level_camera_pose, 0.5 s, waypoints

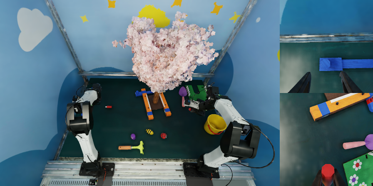R 369 745 470, -32 88 34, 27 -26 93, 17. L -402 786 500, -71 71 1, 0 -1 100, 46. Camera 870, 1 77 64, 100 -1 0
R592686367468588534527474593017 L399697375429571501500499600046

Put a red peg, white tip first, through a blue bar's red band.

R608683399463585536528473592000 L399697375429571501500499600047
